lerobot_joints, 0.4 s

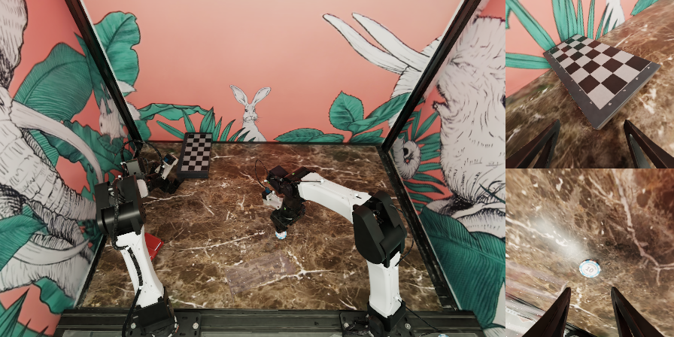R joints 38 117 92 -65 -6 -4, 294 -56 60, -8 7 -99, 65 -75 -10, 56. L joints 20 130 78 9 42 45, 540 376 32, 73 -45 -51, -61 -77 -19, 86. Camera -124 67 878, 64 -1 -77, 0 -100 2
{"right_j1.pos": 38.1, "right_j2.pos": 117.3, "right_j3.pos": 91.6, "right_j4.pos": -65.1, "right_j5.pos": -6.1, "right_j6.pos": -3.9, "right_grip.pos": 60, "left_j1.pos": 19.8, "left_j2.pos": 129.9, "left_j3.pos": 78.2, "left_j4.pos": 8.7, "left_j5.pos": 42.4, "left_j6.pos": 45.2, "left_grip.pos": 92}

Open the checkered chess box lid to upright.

{"right_j1.pos": 38.1, "right_j2.pos": 117.3, "right_j3.pos": 91.6, "right_j4.pos": -65.1, "right_j5.pos": -6.1, "right_j6.pos": -3.9, "right_grip.pos": 59, "left_j1.pos": 18.4, "left_j2.pos": 132.3, "left_j3.pos": 80.0, "left_j4.pos": 8.5, "left_j5.pos": 44.0, "left_j6.pos": 43.4, "left_grip.pos": 93}
